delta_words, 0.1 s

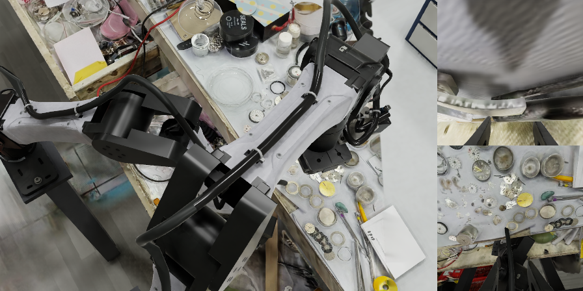R 140 710 320, -1 100 -1, 33 0 -94, 30. L -73 999 280, -43 90 -1, 9 3 -100, 43. Camera 823, 0 90 44, 100 0 0

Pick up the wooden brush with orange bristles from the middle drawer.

R right 0 L left 3 up 2 away 10 cw 3 tipright 1 close 1
